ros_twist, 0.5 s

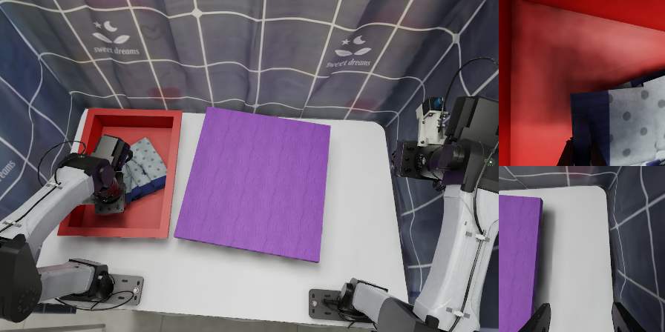R 275 -361 303, 46 -2 -89, -3 -100 1, 53. L 212 308 60, 4 17 -98, 97 22 8, 13. Camera -37 -46 920, 40 1 -91, 7 -100 2

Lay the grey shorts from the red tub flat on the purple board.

right_twist: {linear: {x: -0.021, y: 0.050, z: 0.001}, angular: {x: 0.11, y: -0.18, z: 0.22}}
right_gripper: {position: 0.050}
left_twist: {linear: {x: 0.054, y: -0.038, z: 0.256}, angular: {x: -0.50, y: -0.32, z: -0.75}}
left_gripper: {position: 0.000}
